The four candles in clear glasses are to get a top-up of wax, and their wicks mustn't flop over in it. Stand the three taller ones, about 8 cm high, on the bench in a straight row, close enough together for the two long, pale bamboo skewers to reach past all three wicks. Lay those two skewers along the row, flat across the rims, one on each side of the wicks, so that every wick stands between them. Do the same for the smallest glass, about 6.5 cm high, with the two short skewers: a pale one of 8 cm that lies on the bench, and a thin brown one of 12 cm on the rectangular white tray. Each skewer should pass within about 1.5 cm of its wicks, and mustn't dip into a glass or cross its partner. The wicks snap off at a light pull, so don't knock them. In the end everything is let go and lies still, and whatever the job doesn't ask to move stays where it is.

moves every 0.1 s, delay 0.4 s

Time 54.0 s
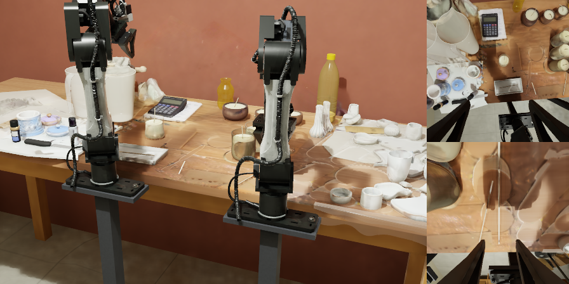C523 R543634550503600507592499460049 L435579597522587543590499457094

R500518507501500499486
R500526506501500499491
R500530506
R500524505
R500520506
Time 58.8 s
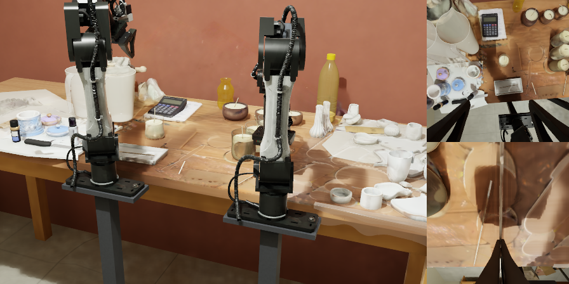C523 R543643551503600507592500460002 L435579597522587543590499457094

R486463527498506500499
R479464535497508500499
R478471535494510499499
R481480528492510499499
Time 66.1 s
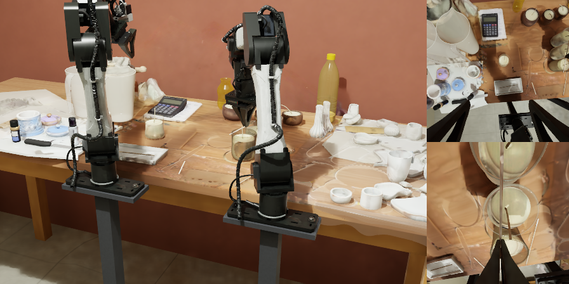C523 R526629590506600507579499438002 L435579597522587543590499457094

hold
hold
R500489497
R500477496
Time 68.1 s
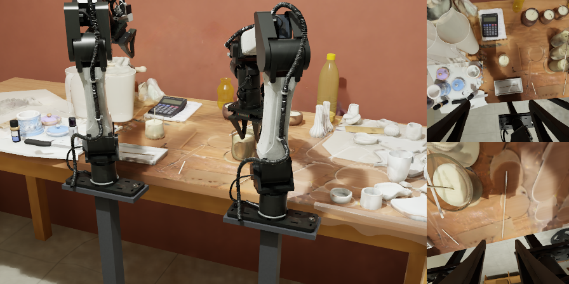C523 R527626551506600504579498439047 L435579597522587543590499457094

R498512496502503500500
R498511497502503500500
R498511497
R498511496
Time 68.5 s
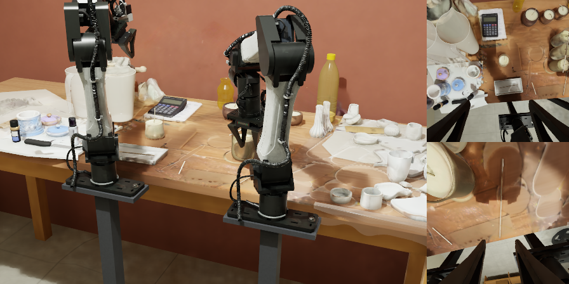C523 R526630547506600505579498439047 L435579597522587543590499457094

R498510497
R498508499
R498507501
R498506502
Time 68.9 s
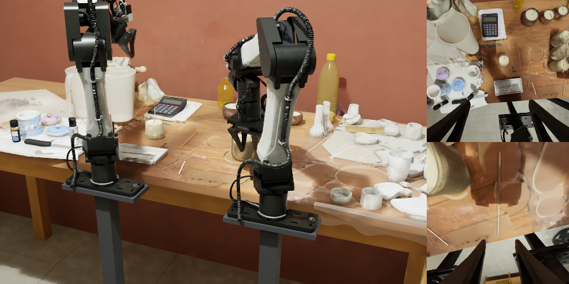C523 R527631545506600505579498438047 L435579597522587543590499457094

R498506502
R498505502
R498505502
R499504501
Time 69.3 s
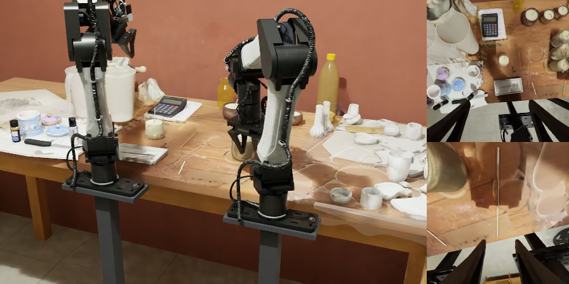C523 R527632544506600505579499438047 L435579597522587543590499457094

R500503501
R501502501
hold
hold
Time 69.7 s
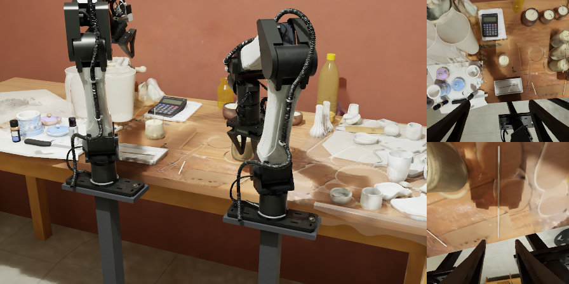C523 R526633544506600506578499437047 L435579597522587543590499457094

hold
hold
R499509501500499499488
R497519503500499499488
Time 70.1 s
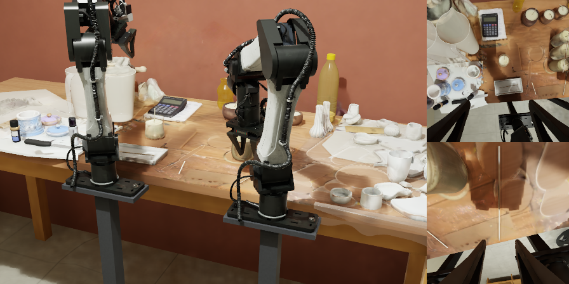C523 R526634545505600507577500437047 L435579597522587543590499457094

R498527503500500499492
R499528504
R500522506
R500517507
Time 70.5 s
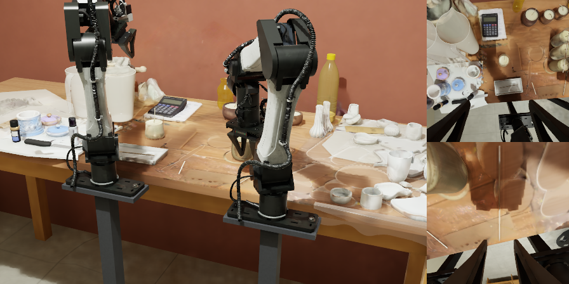C523 R526635544505600507578500437039 L435579597522587543590499457094

R500515506
R500515504
R501514503
R501511503
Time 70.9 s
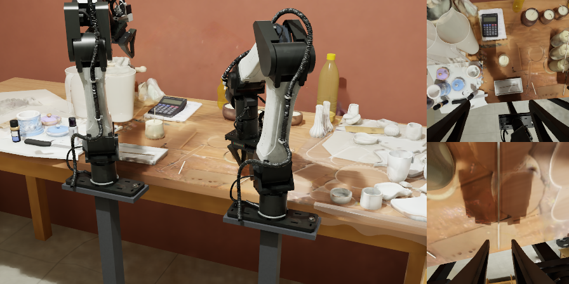C523 R525643544505600506578500437035 L435579597522587543590499457094

R501510502
R501510500
R502512499
R502511499498500499500
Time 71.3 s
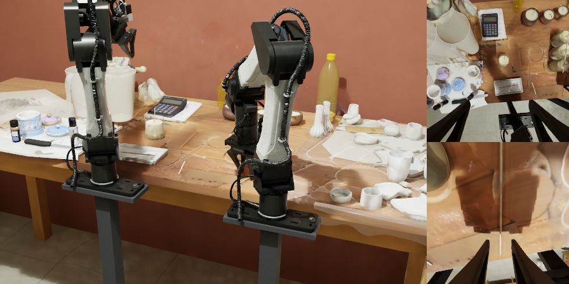C523 R525646544505600507577500437035 L435579597522587543590499457094

R502508500
R501505501
R502503500
R502503500
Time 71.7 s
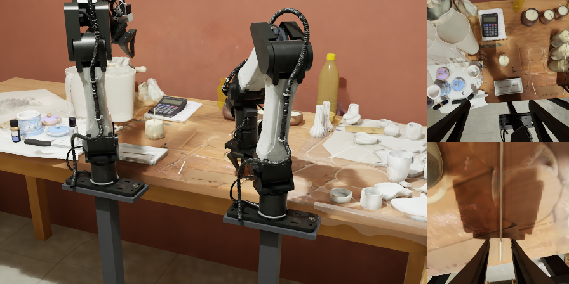C523 R525649544505600507577500437035 L435579597522587543590499457094

R502503499
R502502499
R502502499
R502502499
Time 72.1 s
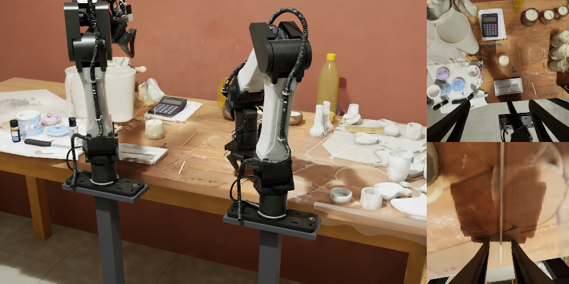C523 R525650544505600507577500437035 L435579597522587543590499457094

R502502499499500499465
R502502499499500499465
R501502499499500499486
R502502498
R502502497
R502502498
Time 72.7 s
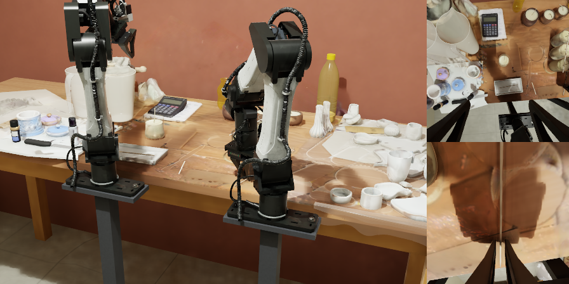C523 R525650545505600508577501437002 L435579597522587543590499457094

R502490496497500499499
R503478494496500499499
R505461507496499499499
R506446523
R508448534
R510462531497498499499
R511476524494497499499
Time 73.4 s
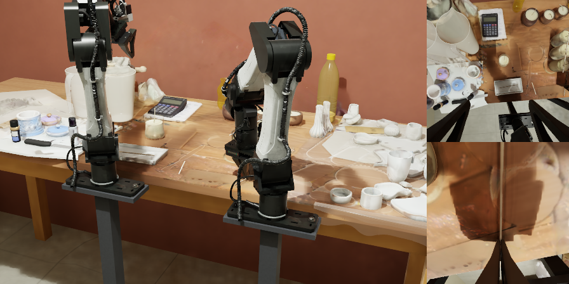C523 R525648544506600505577498437002 L435579597522587543590499457094

R509484513494496499499
R508480518496497499499
R508477523497497500499
R509474532497497500499
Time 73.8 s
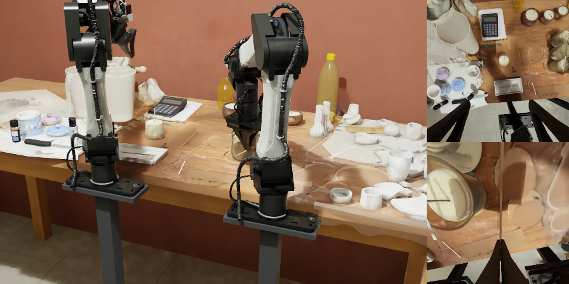C523 R526633559506600508577501436002 L435579597522587543590499457094

R508480522497497500499
R507481518497497500499
R507482515496497500499
R507481519497497500499
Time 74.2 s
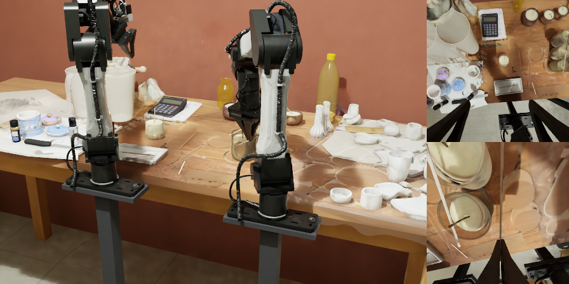C523 R528629567506600507577500436002 L435579597522587543590499457094

R507482518497497500499
R506486510497497500499
R505488507497498501499
R505490505497498501499
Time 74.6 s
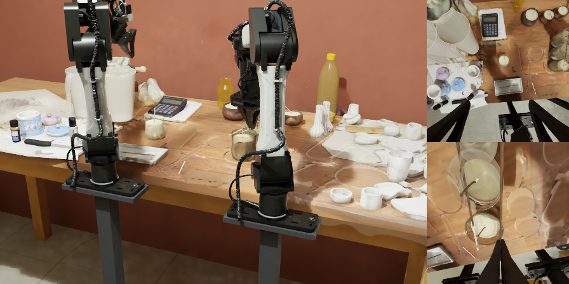C523 R530624577507600508578500437002 L435579597522587543590499457094

R505490505
R504491505
R503491504
R503491505
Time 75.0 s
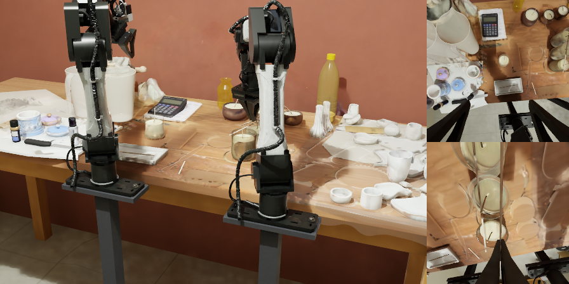C523 R531621582507600507578499437002 L435579597522587543590499457094

R503491505499498501499
R503492502
R502493499
R502494498
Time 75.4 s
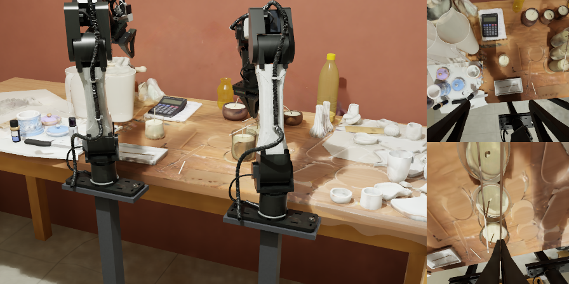C523 R531620585507600507578499438002 L435579597522587543590499457094

R502494499
R502494499
R502494499
R502496499
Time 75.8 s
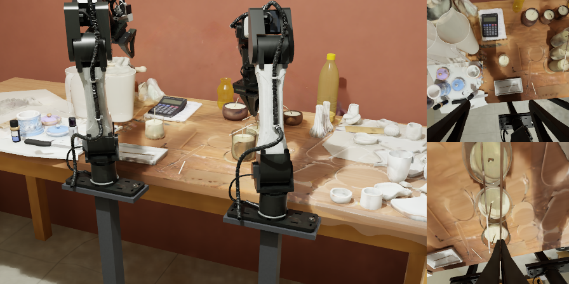C523 R532619586507600507578499438002 L435579597522587543590499457094

R501498498
hold
R498500499
R498500500
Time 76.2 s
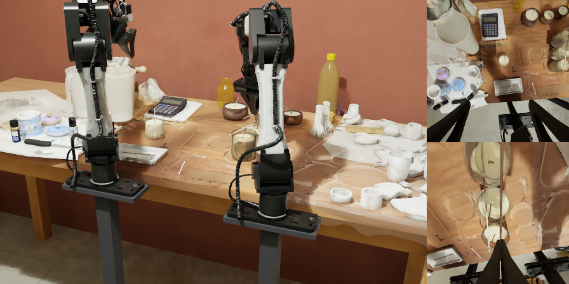C523 R532618586507600507579499438002 L435579597522587543590499457094

R498500501
hold
hold
hold
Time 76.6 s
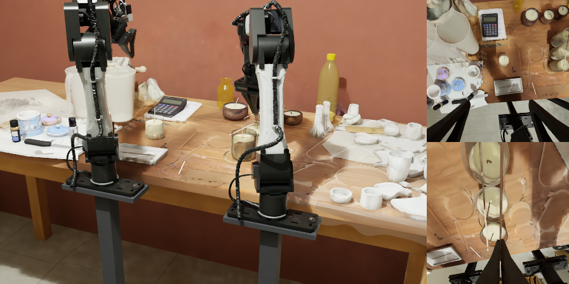C523 R532618585506600506579498439002 L435579597522587543590499457094

hold
R499507502
R499514503501501500499
R499521503
R499525503
R498522504
R498518505
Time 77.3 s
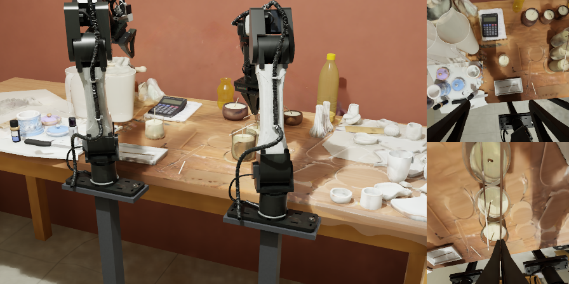C523 R532618585506600506579499439002 L435579597522587543590499457094

R497516505
R497516504
R497515504
R496515504
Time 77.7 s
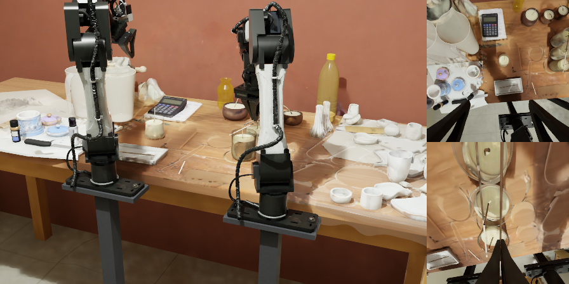C523 R532623585506600505579498439002 L435579597522587543590499457094

R495514504
R495513503
R495511502
R496509501
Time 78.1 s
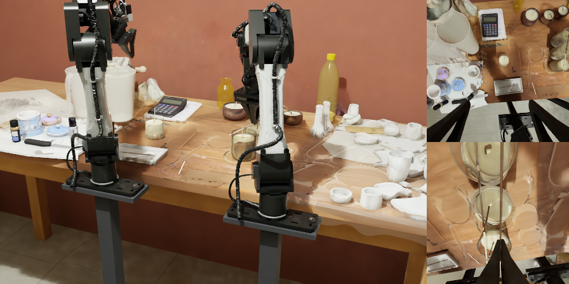C523 R532626586506600506579499439002 L435579597522587543590499457094

R496508500
R496508500
R496506500
R497503501
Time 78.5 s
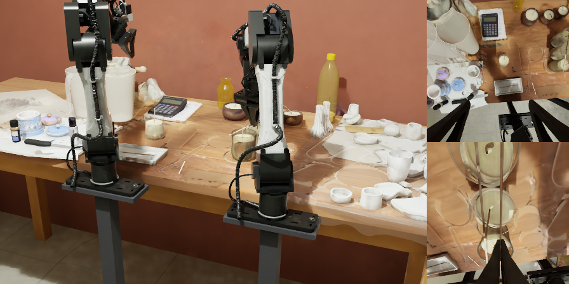C523 R532627587506600506579499439002 L435579597522587543590499457094

R498501501
hold
hold
hold
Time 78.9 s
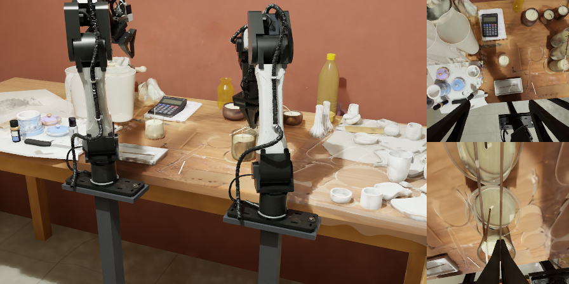C523 R531629587506600506579499438002 L435579597522587543590499457094

hold
R500501500
R499501500
hold
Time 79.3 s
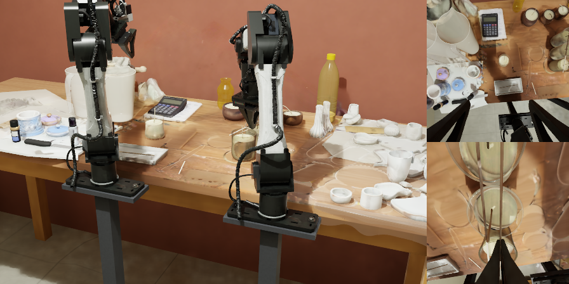C523 R531629587506600507578500438002 L435579597522587543590499457094

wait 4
R500500501499500500514 L500505498499504501500
R501500501499500500513 L501511497498508502500
R500499501500500500510 L502520495496514503494
L503528494494519503494
R501487498 L503531494494523503492
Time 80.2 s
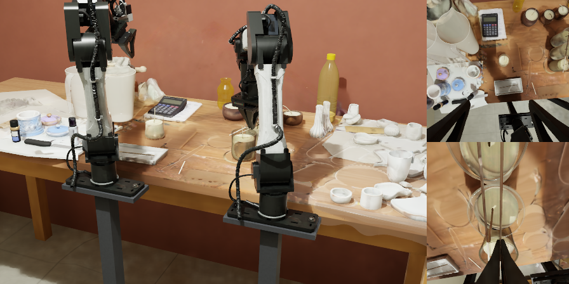C523 R530630587506600506579499438004 L435579597522587543590499456094

R501476496499499499500 L504533494493526503495
R501462493501495498518 L504532493494525503493
R501453489503492497518 L505529493495524503495
R502453484503490496510 L504524494496521502500
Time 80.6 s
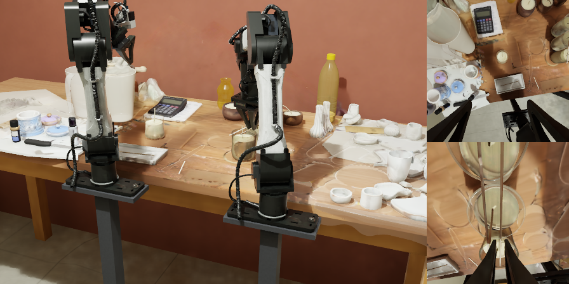C523 R530630587506600506579499438014 L435585595524590536583501444087

R503445481507486494521 L504524495497521502500
R505439481510483493520 L504527495496522503500
R505446483510484494510 L504524495497519502500
R505453486509485494510 L504526496497520503492
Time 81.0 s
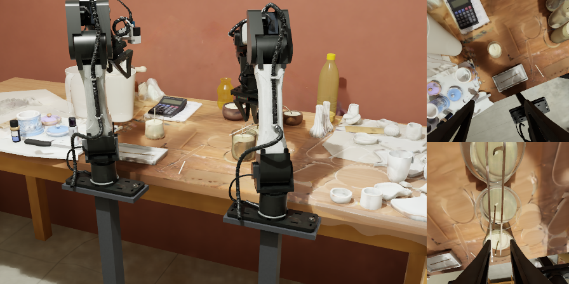C523 R530623586506600506580499441031 L435594593526593525569500427080

R505460488507486495510 L504529495497523504492
R504469491505489495505 L504534494496526506491
R504474493505492496500 L503536493496527507495
R504479495505495497500 L502536493497528508493
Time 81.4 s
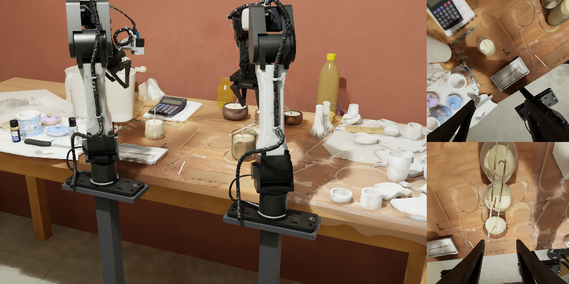C523 R530611583508599514586500450053 L435599592528594519557500418078

R504481495505496498500 L501535493498528509495
R504481496505497498500 L501535493498528509493
R504481496505497498500 L501535493498528509500
R503484496504498498500 L500535492499527509494
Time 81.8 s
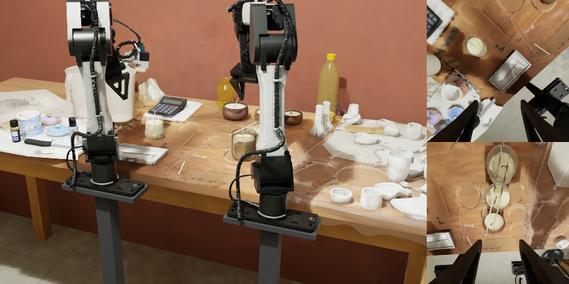C523 R530607581509598516590499456060 L437610591526596509534500406066

R502489498502498499500 L499533492499526509500
R501496500 L499526494499521508500
L498521495499518507495
L499520495499515506495
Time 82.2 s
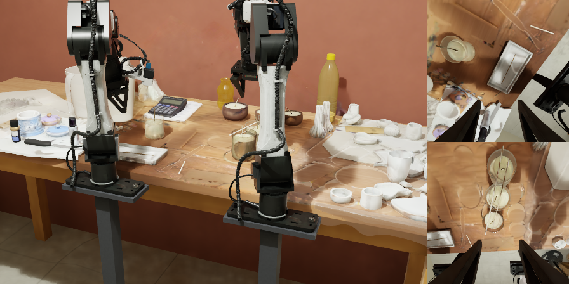C523 R531603580509598520591500458060 L438619589520598502508501400058

L499519492497514505500
R500502501 L499518492497512505500
L499515492497510504500
L499514491496509504500
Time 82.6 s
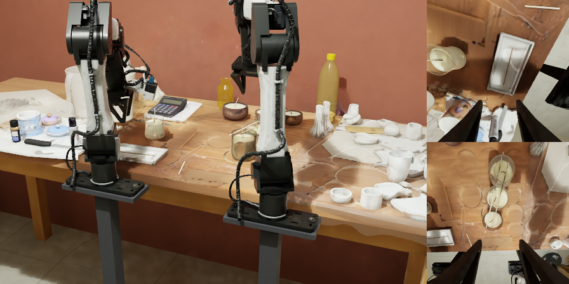C523 R531601580510597521592499460060 L438625589515599501491503400052

L499514490496509504500
L499515489496510504500
L499513489495508503500
L499510490496506503500
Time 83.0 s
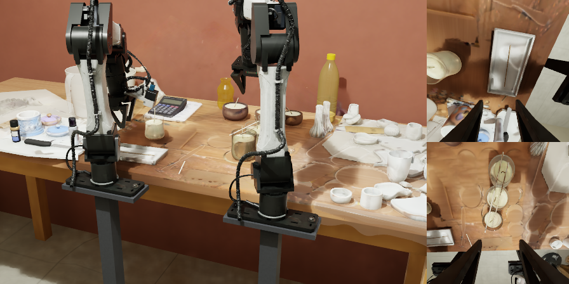C523 R531601580510597521592499460060 L438629589512599501482503402052

L500507492496504502500
L500507491495503502500
L499506490495503502500
L499506490495503502500
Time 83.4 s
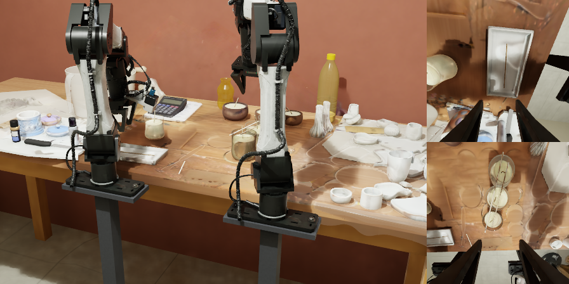C523 R531601580510597521592499460060 L438631588511599500476503403052

L499505491496502502500
L500503492496501501500
L500502494497501501500
L500501495
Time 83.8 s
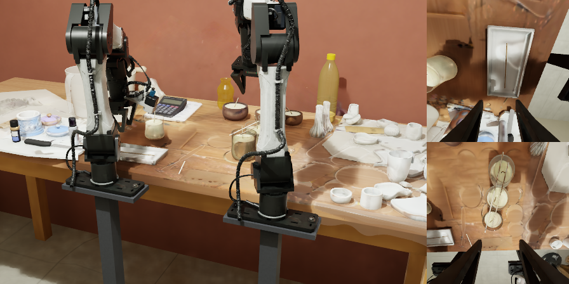C523 R531601580510597521592499460060 L438632588510600500474502403052

L500500495
L500500496
L500500497
hold
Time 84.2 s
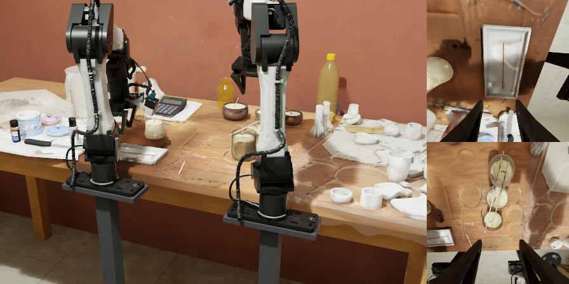C523 R531602580510597520592499460060 L438633587508600498473500404052

hold
hold
hold
L500510499501499499479
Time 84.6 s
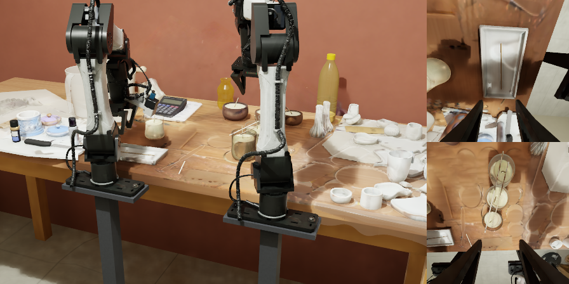C523 R531602580510597520592499460060 L438633586508600496473499404052

L499520499502499499479
L500527501503499499488
L500526510505499499500
L500519516507499499500
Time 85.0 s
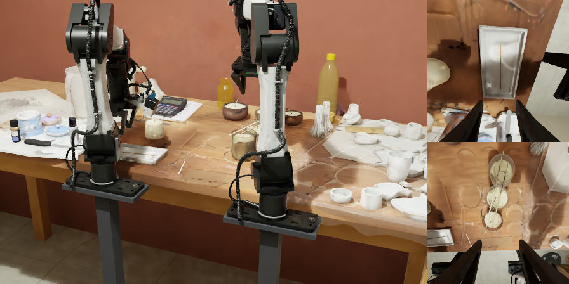C523 R531602580510597520592499460060 L438633585508600495473498404042

L500517517507499499500
L500514516507499499500
L500514514506499499500
L500512513506499499500
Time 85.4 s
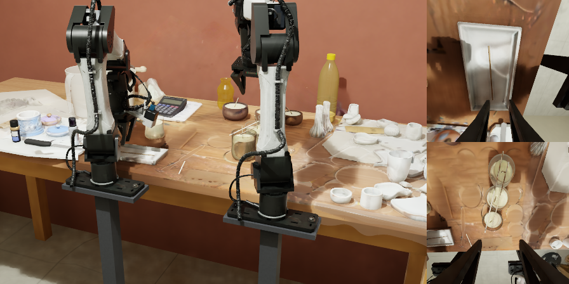C523 R531602580510597520592499460060 L438642581508599491473494404031

L500508513506499499500
L500507512506499499500
L500508511505499499500
L500509509504499499500
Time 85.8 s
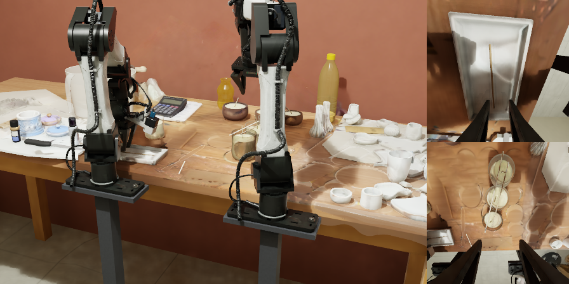C523 R531602580510597520592499460060 L438646582508599492473495404031

L500508509504499499500
L500505510504499499500
L500505509504499499500
L500505509504499499500
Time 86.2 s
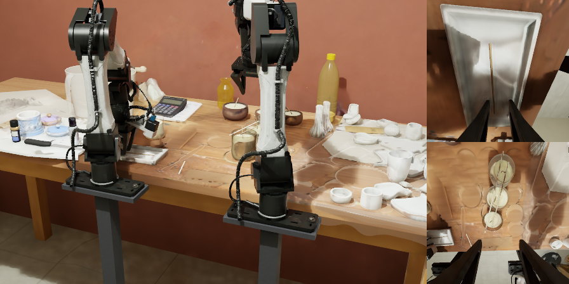C523 R531602580510597520592499460060 L438649582508599493473495404031

L500505509504499499500
L500505509504499499500
L500505509504499499500
L500505509504499499500
L500505509504499499500
L500505509504499499469
L500505509504499499469
L500505506502499500490
L499504503
L499504503
